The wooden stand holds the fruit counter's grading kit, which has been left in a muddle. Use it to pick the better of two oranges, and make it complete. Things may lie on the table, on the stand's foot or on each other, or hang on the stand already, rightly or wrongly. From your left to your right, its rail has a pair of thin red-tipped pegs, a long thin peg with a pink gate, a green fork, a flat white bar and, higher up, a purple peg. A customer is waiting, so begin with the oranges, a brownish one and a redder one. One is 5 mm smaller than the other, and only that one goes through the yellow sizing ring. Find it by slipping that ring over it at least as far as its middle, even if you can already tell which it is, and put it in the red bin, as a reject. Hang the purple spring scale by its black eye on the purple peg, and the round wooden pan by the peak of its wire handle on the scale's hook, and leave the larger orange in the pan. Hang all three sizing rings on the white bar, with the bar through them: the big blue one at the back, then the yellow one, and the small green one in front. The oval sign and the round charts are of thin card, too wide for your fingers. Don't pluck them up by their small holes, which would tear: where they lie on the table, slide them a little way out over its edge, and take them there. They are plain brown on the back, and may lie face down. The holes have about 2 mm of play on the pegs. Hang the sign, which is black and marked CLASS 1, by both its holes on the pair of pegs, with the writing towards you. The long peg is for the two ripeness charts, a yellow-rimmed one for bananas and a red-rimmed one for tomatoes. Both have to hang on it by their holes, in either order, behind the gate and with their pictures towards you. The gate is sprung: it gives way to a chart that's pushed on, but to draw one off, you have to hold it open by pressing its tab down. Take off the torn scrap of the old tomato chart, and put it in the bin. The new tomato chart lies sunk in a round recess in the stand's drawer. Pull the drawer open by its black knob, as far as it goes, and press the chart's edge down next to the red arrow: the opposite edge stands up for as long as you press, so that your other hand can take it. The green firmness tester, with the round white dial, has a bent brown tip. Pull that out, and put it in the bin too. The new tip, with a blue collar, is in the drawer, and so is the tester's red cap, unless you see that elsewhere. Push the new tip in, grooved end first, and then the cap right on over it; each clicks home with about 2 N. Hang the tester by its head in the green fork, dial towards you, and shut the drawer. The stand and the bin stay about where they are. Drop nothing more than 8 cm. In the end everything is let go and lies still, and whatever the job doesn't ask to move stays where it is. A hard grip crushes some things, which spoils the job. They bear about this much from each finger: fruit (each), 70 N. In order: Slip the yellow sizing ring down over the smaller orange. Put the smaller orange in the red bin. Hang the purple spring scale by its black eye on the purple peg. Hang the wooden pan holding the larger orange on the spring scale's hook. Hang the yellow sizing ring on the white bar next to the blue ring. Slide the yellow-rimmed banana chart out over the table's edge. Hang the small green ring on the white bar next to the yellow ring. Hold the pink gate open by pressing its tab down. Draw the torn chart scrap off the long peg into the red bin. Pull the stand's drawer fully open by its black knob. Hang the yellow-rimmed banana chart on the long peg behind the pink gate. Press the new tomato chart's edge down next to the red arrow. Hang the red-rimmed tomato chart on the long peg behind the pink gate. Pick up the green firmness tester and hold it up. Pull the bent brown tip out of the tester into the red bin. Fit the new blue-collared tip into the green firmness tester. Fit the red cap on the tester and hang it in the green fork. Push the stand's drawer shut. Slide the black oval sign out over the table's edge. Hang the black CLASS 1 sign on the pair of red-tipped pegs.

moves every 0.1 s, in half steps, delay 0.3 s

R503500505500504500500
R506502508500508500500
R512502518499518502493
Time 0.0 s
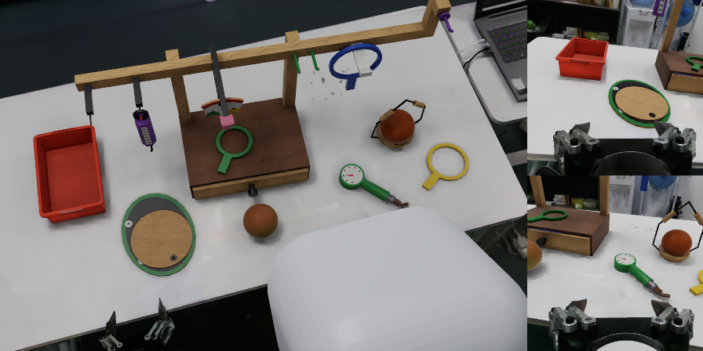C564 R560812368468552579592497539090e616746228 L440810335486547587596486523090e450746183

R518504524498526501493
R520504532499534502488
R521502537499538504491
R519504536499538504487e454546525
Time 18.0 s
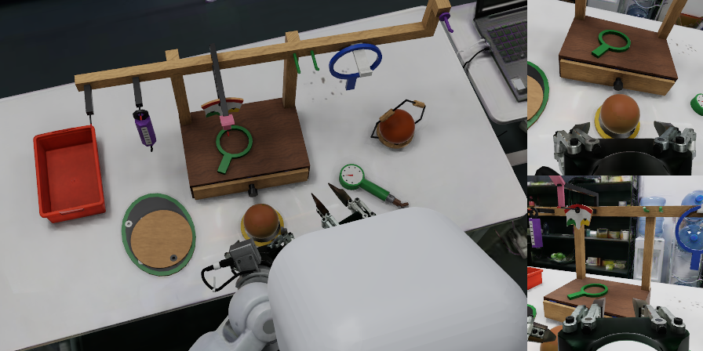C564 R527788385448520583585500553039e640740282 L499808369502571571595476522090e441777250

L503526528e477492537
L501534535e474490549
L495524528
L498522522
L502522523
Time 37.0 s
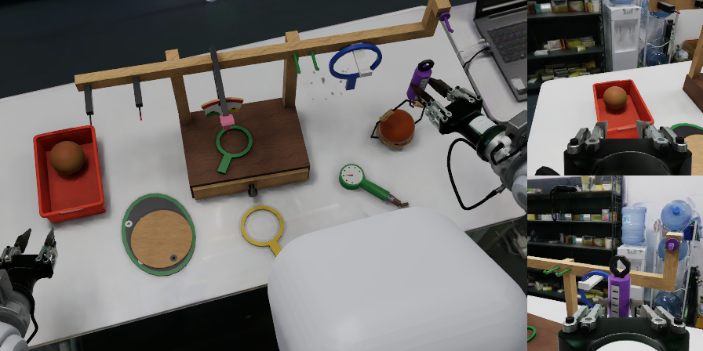C564 R572751424446524581583502555030e652685297 L398785363498553585600500503041e382691229

R524488519498498499490e499490504
R519494514
R516494511
R512494508
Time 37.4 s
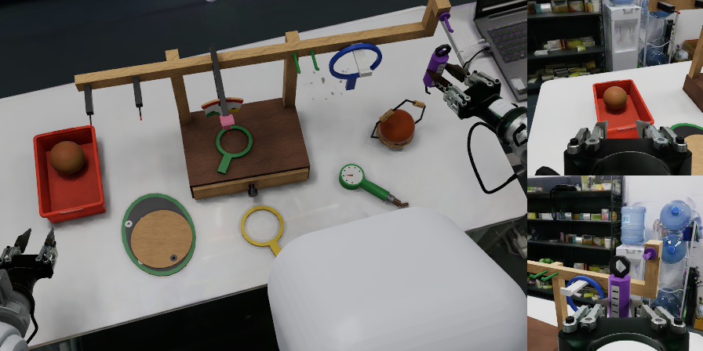C564 R579748429445525580582501557030e652684297 L398785363498553585600500503041e382691229

R512494509498498499490
R512494509
R513492512
R507496506
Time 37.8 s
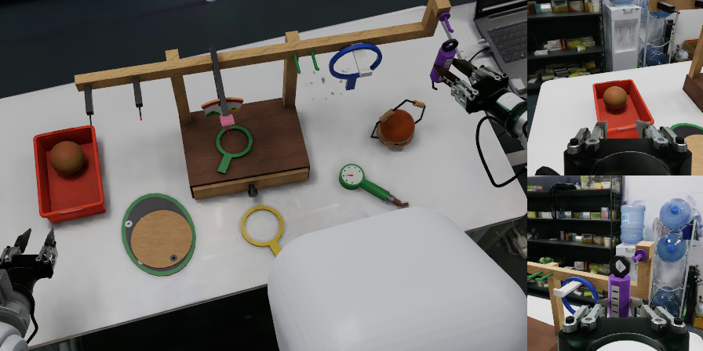C564 R582747431444526579582502557030e651683297 L398785363498553585600500503041e382691229

R501496504
R496498501
R496498501
R496500499
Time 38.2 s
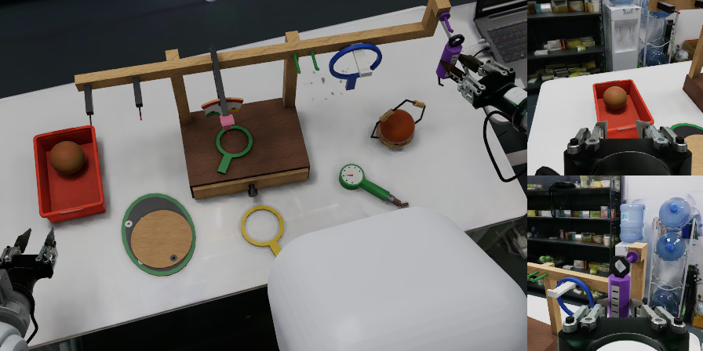C564 R584746432445526579582502557030e651683297 L398785363498553585600500503041e382691229

R496500499
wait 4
R499498504
R500498506502502501490
R501500513504504501490
R500502516
R498502524502504501490
R500502529
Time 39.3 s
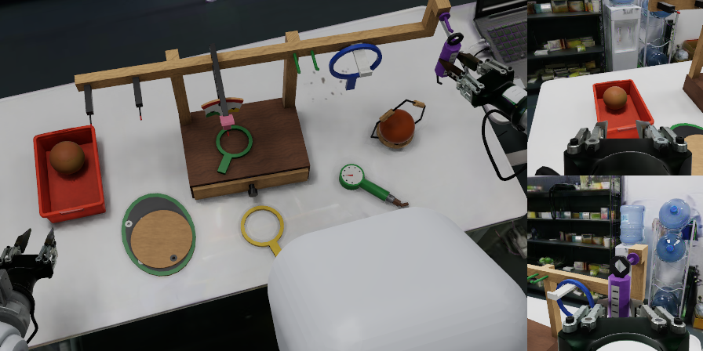C564 R583746433445525579582502557030e651685298 L398785363498553585600500503041e382691229

R497504526
R500506523
R499504518
R500504516
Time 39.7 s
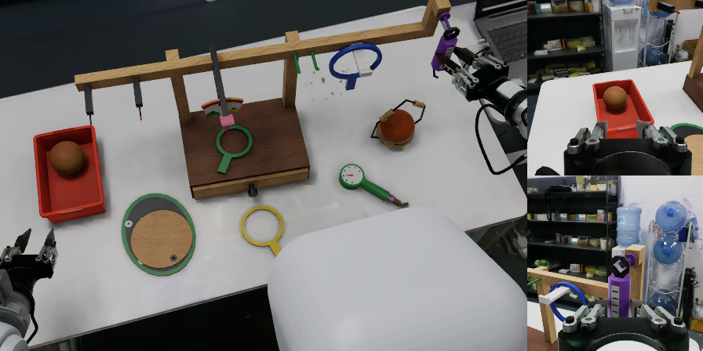C564 R583747437446524581583501555030e651689299 L398785363498553585600500503041e382691229

R500504515
R500504515
R498504514
R499502510
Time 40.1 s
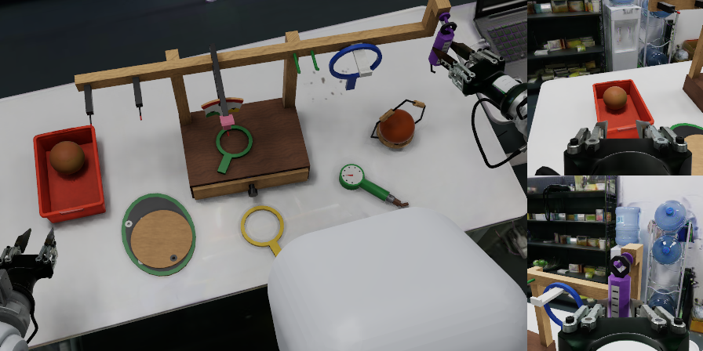C564 R582748441446524581583501555030e651695301 L398785363498553585600500503041e382691229

R501500504
hold
hold
hold
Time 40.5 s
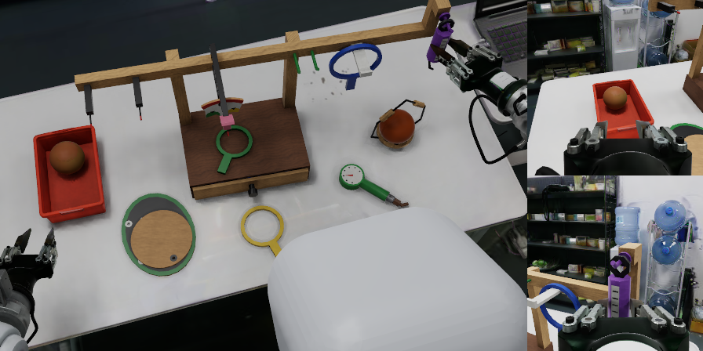C564 R581749443446524581583502555030e651699302 L398785363498553585600500503041e382691229

R502500501500500500523
R502500501500500500523
R502500501500500500520
R500500500500500500507
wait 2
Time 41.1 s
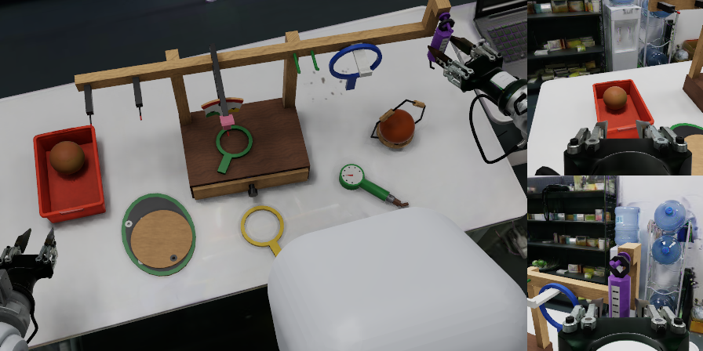C564 R582749443446524581583501555047e651699302 L398785363498553585600500503041e382691229

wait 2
R504498493
R508498488
R517496476
R522496465
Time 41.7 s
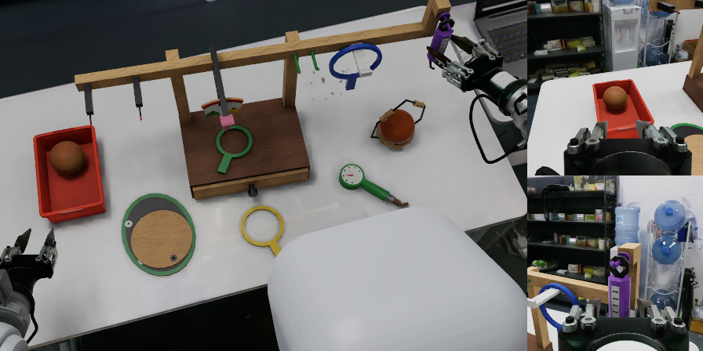C564 R582748443446524581583502555051e651698302 L398785363498553585600500503041e382691229

R524502459501500496500
R522514458502502492500
R513534466504504486500
R507546473505504483500
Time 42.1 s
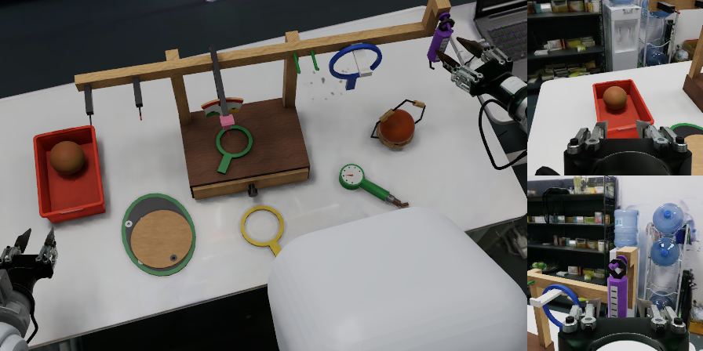C564 R585746439446523581584502555051e651692300 L398785363498553585600500503041e382691229

R499560481508504479496
R499566489511506476500
R492570490510506478494
R491570487508506477500
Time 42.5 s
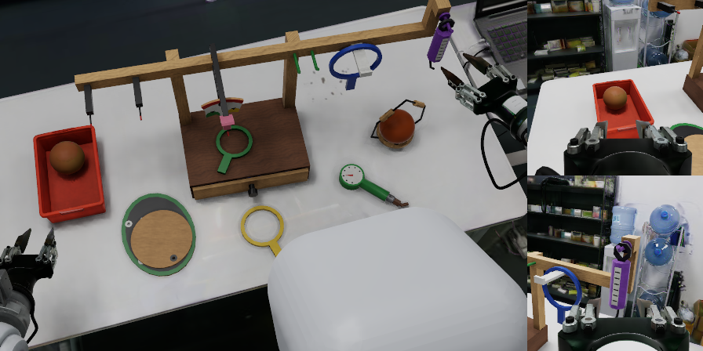C564 R588752433451524584585489552051e651685298 L398785363498553585600500503041e382691229

R493568488508506477495
R492570490510506478500
R494572490510508478500
R496572491508508477500
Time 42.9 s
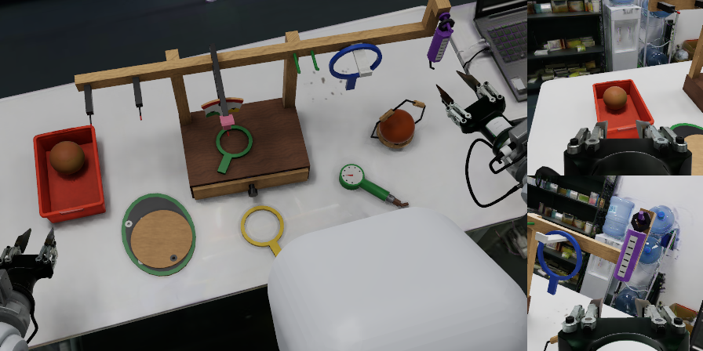C564 R588765432460525588583469546045e651693300 L398785363498553585600500503041e382691229

R496570491510508478495
R498568491510508478495
R498548491504504486500
R500538494503504488500
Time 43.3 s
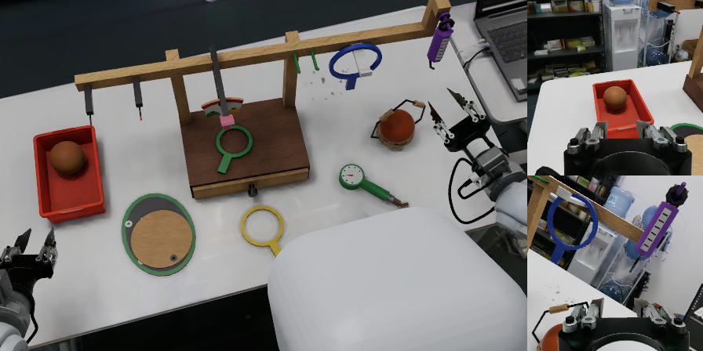C564 R587778431469523592578451538042e650704302 L398785363498553585600500503041e382691229

R503538497508504486500
R496546493506504487500e489550495
R502532494502504492500e492534492
R503520497502502494495
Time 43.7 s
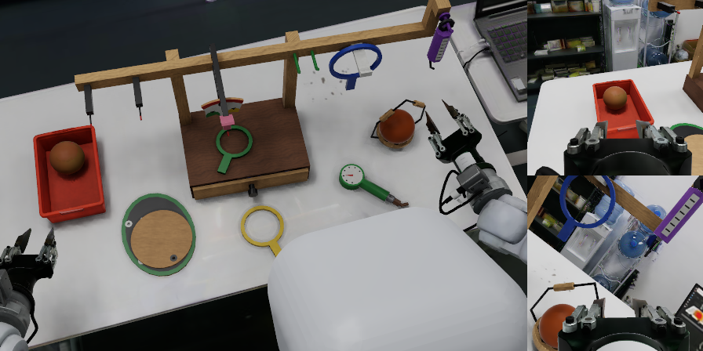C564 R587786430475521595573440533039e648713303 L398785363498553585600500503041e382691229

R502518499504502493495
R501522496504504493500
R499524496502502494500
R501520496502502494500
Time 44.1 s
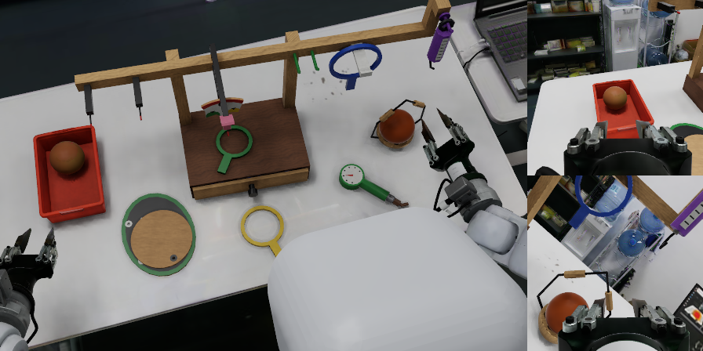C564 R586792429478519596570435530036e646719302 L398785363498553585600500503041e382691229

R503518497502502494500
R499520496502502494500
R501514498
R501506498
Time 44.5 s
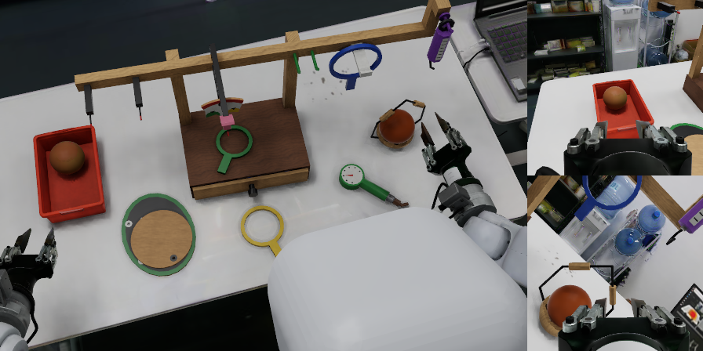C564 R586795429480518596567431527035e645723302 L398785363498553585600500503041e382691229

R502500501
hold
hold
R500502506
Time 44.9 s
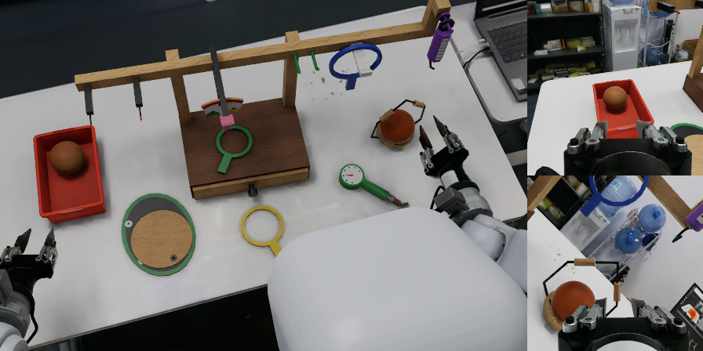C564 R586797428481518597566430526035e644725302 L398785363498553585600500503041e382691229

R499504512
R493508525
R490510537
R491508539
R494506536
R496504528
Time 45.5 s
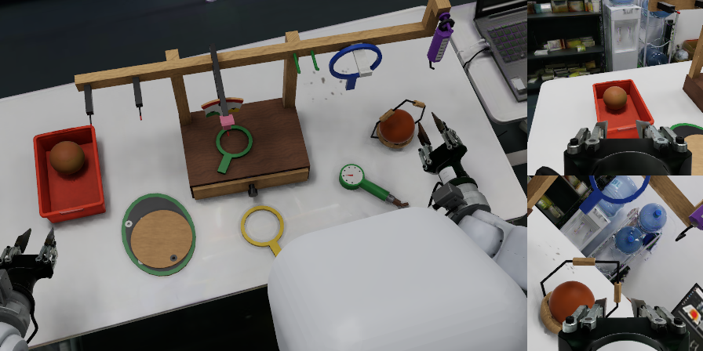C564 R585798432481518596566429526035e643727303 L398785363498553585600500503041e382691229

R497504520
R496502515
R496504515
R496502515
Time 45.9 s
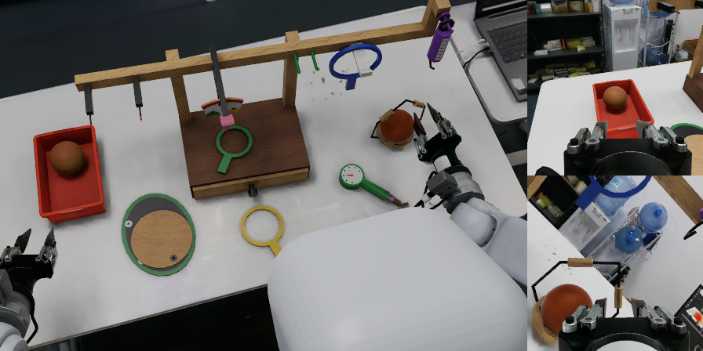C564 R584800438481518597566429526035e640732306 L398785363498553585600500503041e382691229

R496502515
R496504515
R497504510
R499502504500498500465
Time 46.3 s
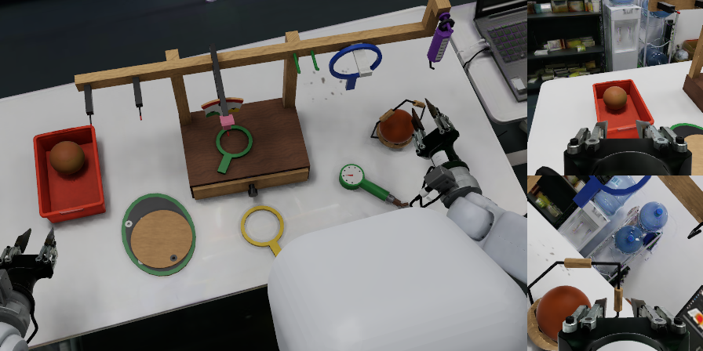C564 R584800441481518597566429526035e639734307 L398785363498553585600500503041e382691229

R498500499500498500465
R498500499500500500477
R500500500500500500489
R500498500500500500489
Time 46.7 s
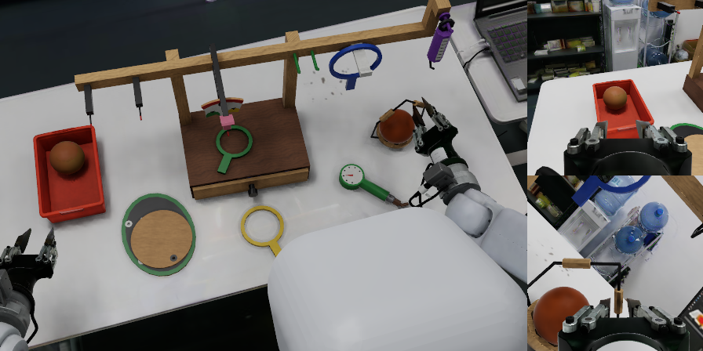C564 R583800443481518596566429526018e638735308 L398785363498553585600500503041e382691229

R500498500500500500489
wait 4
R500492500
R500484500
R505462497500502500490
R509442496500504500490
R522418487502512501490
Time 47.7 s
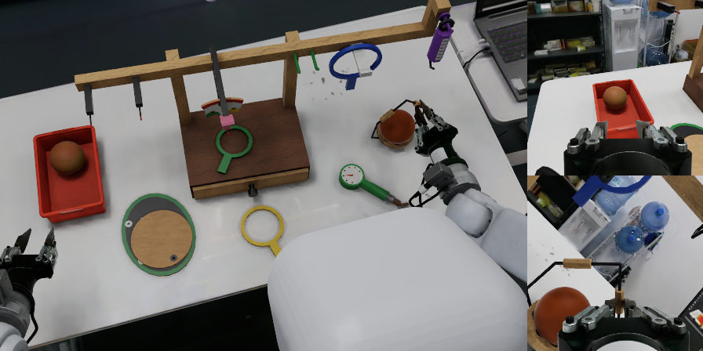C564 R583800442481519596566429527012e638733307 L398785363498553585600500503041e382691229

R533408478502518501490
R533408470502520501490
R533410470502520501490
R520438479502514501490
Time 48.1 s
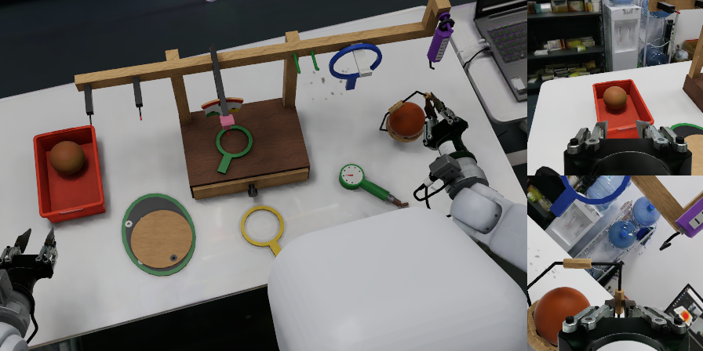C564 R588789440488520597567429523012e643726306 L398785363498553585600500503041e382691229

R509458488502508501490e509482490
R504482495
R502488501
R504494501
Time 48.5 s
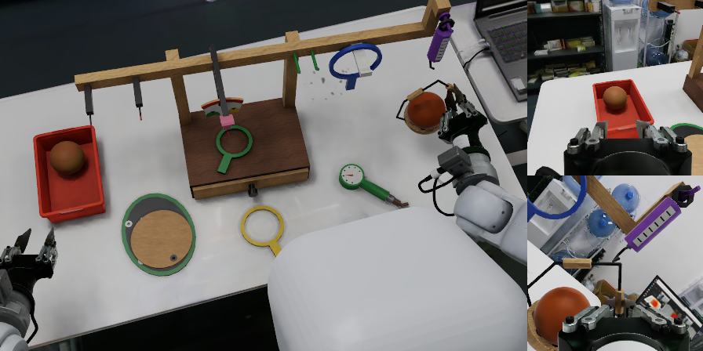C564 R594775436500519598569429514012e647716303 L398785363498553585600500503041e382691229

R504496501
R501494502
R499496502
hold
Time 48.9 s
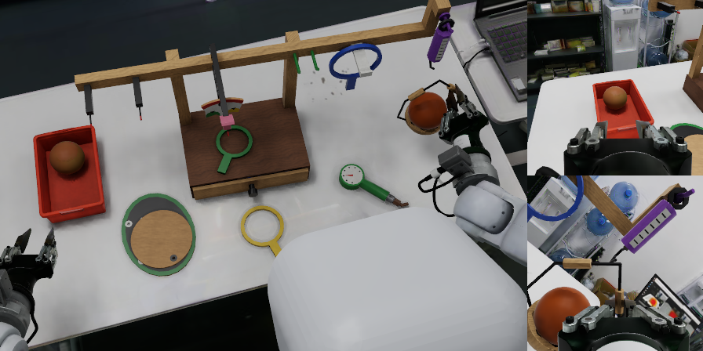C564 R595774435501520598570430513012e648715302 L398785363498553585600500503041e382691229

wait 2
R499498504
R498500508
R498502516498502499490
R496502522
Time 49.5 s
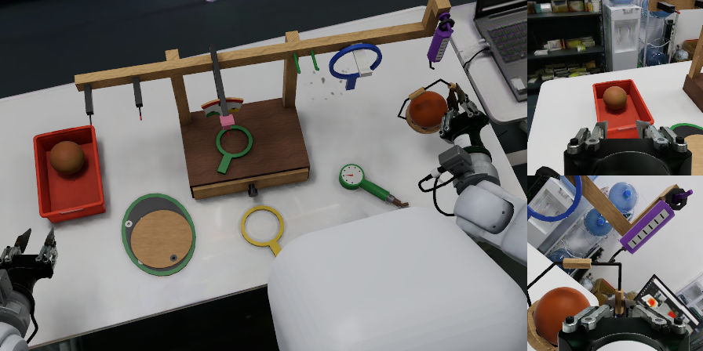C564 R595773435501519598570429513012e648716303 L398785363498553585600500503041e382691229

R494498529
R495500534
R497504532
R496506530
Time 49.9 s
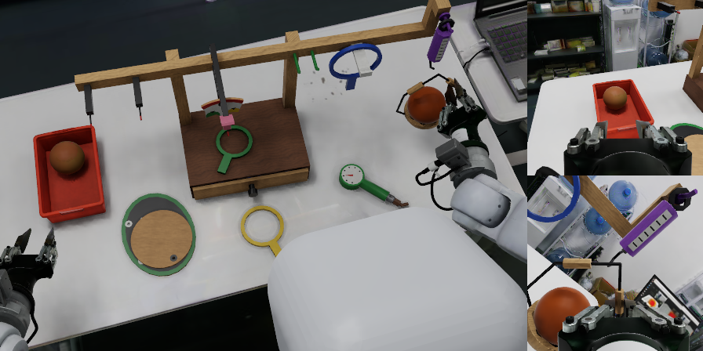C564 R594773438502520598570429513012e646718304 L398785363498553585600500503041e382691229

R496516522
R498524516
R498532506
R499528502
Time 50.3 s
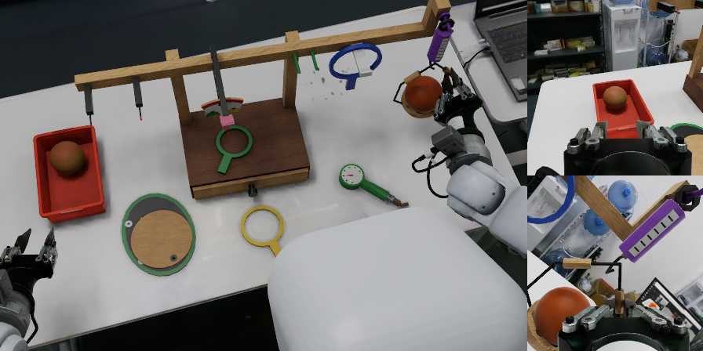C564 R593773445502519598570429512012e644723306 L398785363498553585600500503041e382691229

R498526499
R499524498
R499524498
R499524498
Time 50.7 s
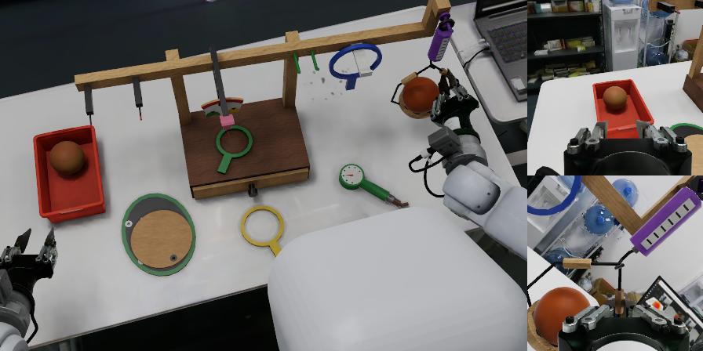C564 R593777446502519598570429512012e642727307 L398785363498553585600500503041e382691229

R501526498
R499524496
R499518496
R499514496
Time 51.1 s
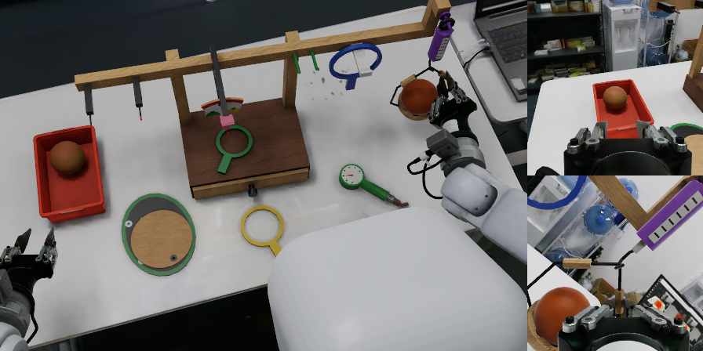C564 R593780447502518598570429512012e641728307 L398785363498553585600500503041e382691229

R499512496
R499512496
R499512496
R499512496
R499510498e497510497
R499508498e497510497
R501504498
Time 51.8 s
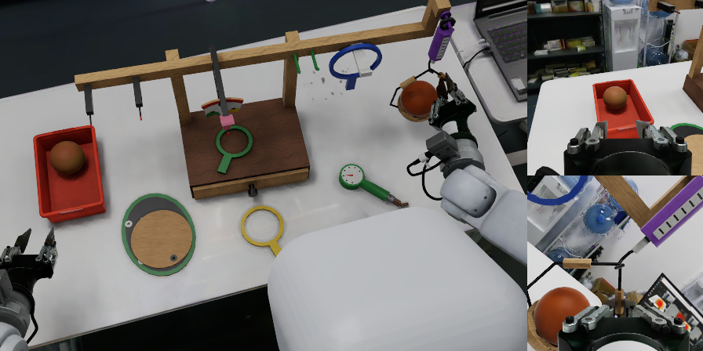C564 R593781447502519598570429512012e641729307 L398785363498553585600500503041e382691229

hold
hold
hold
R500500500500502500523
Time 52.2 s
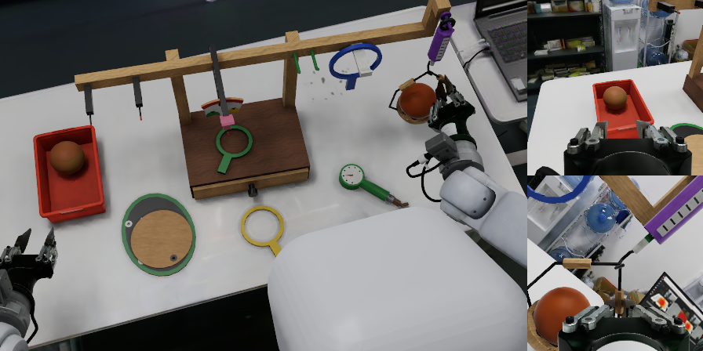C564 R593783446502519598570429512012e641730306 L398785363498553585600500503041e382691229

R500500500500502500523
R498500499499500502519
R500498500500500500506
hold
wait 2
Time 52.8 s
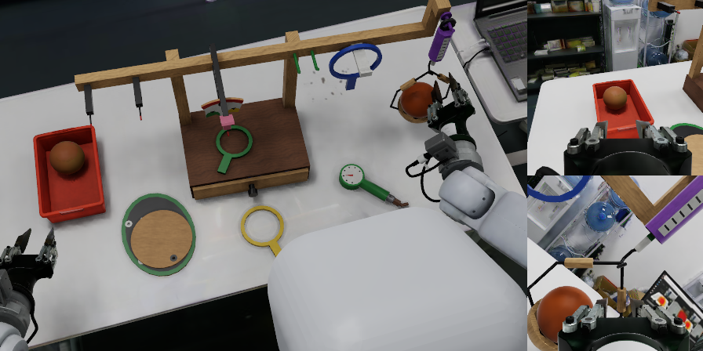C564 R593783446503520598570430512033e640731306 L398785363498553585600500503041e382691229

R500498494 L508504502496500501500
R500496485 L513510506494500500500
R499496466 L528514518492500500505
R498492454 L537522525485500500505
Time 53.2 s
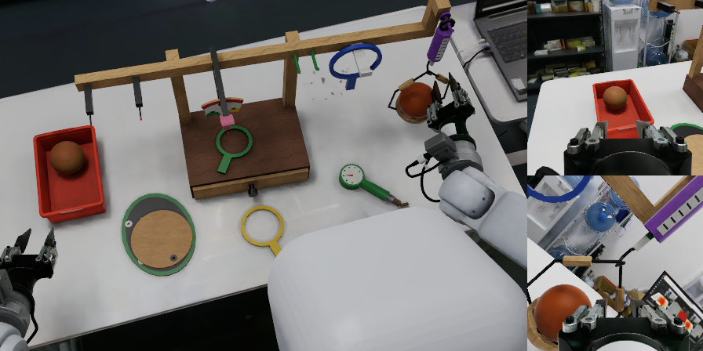C564 R593783446503520598570430512033e640731306 L398785363498553585600500503041e382691229

R490496447498498501500 L547522532484502498508
R484498446495498503500 L548518536486502498506
R471506448489500503500 L546522536484502500508
R461510454485500502500 L547524534484502500506
